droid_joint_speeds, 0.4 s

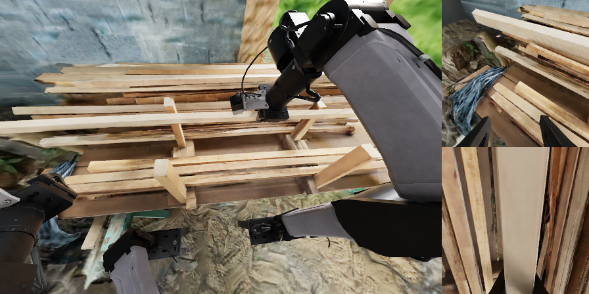R joints 11 93 108 -87 -1 -80, 324 -160 263, 28 9 -96, 96 1 28, 20. L joints 45 25 50 -51 6 5, 148 361 273, 70 56 -45, 61 -79 -3, 56. Camera 53 8 551, 50 -10 -86, -10 -99 5

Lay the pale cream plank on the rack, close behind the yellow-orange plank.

[-0.08, 0.14, -0.36, 0.11, -0.07, -0.07, 1.00, -0.01, -0.01, 0.00, 0.00, 0.00, 0.00, 0.39]
